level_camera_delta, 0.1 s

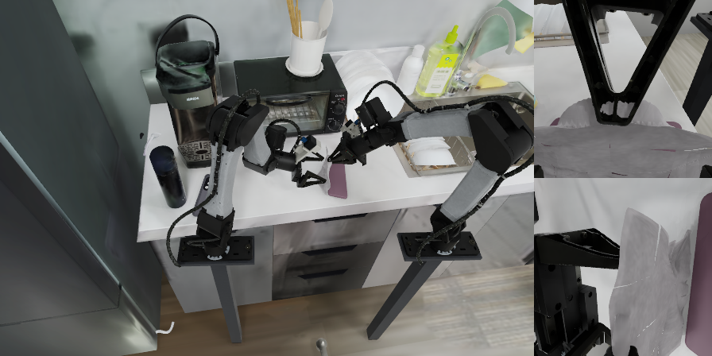R 197 795 736, -68 72 12, 72 69 -6, 8. L 168 837 734, 96 27 -4, -4 -2 -100, 92. Camera 902, 0 77 64, 100 0 0

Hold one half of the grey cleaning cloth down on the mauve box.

R517491496502497503496 L523495505501499499501
